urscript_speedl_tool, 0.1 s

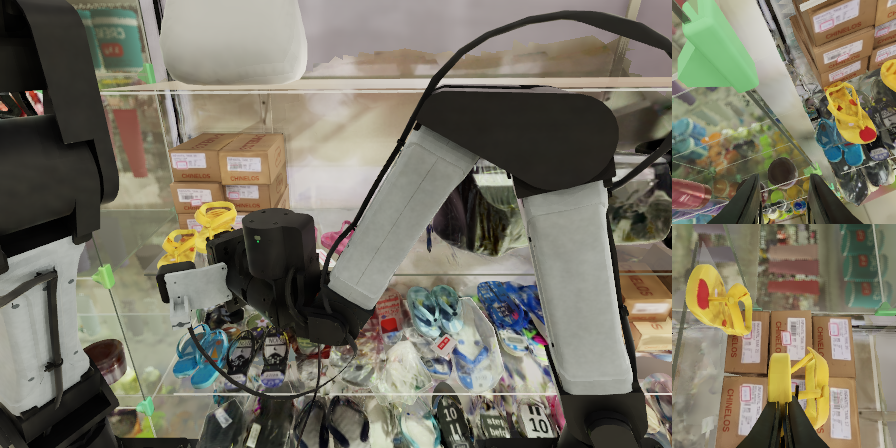R -179 251 472, -67 3 74, -4 -100 0, 4. L -381 52 450, 3 60 80, 93 28 -24, 25. Camera 336, 0 41 91, 100 1 0

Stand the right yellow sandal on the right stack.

speedl(in_tool([0.021, 0.211, 0.011, -0.07, -0.14, -0.03]), a=5) # right
rq_move(255) # right
speedl(in_tool([0.000, 0.000, 0.000, 0.00, 0.00, 0.00]), a=5) # left
rq_move(193) # left
